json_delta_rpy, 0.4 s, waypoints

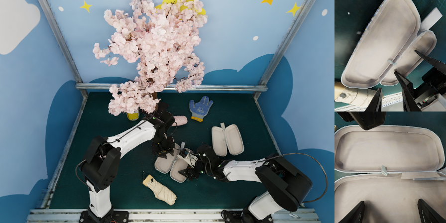R 238 -47 18, 32 63 -71, 88 -47 -1, 79. L 257 33 94, -12 -35 -93, 21 -92 32, 28. Camera -122 67 891, 63 -3 -78, -1 -100 3

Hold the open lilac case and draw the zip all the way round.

{"right": {"position": {"x": -15.2, "y": -15.6, "z": -20.7}, "rotation": {"roll": -3.2, "pitch": 2.9, "yaw": -0.5}, "grip": 0.88}, "left": {"position": {"x": 0.9, "y": -12.2, "z": -19.8}, "rotation": {"roll": 10.7, "pitch": 12.5, "yaw": 17.7}}}
